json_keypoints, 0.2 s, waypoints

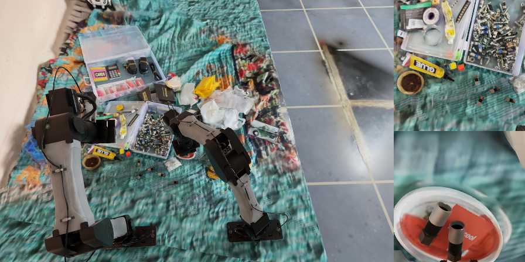R 324 8 21, -3 -3 -100, 33 -95 2, 18. L 273 273 317, 46 1 -89, -1 -100 -1, 92. Camera -116 -29 975, 50 -1 -87, -5 -100 -2
{"right": {"points": [328.0, 11.3, 140.7, 318.1, 26.1, 20.5, 330.5, -10.0, 21.1]}, "left": {"points": [217.7, 271.9, 423.3, 272.8, 216.9, 316.2, 273.4, 329.1, 317.5]}}

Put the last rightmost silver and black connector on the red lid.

{"right": {"points": [283.2, 11.2, 189.5, 269.6, 27.2, 69.4, 294.7, -8.0, 69.6]}, "left": {"points": [217.7, 271.9, 423.4, 273.0, 216.9, 316.3, 273.5, 329.1, 317.7]}}
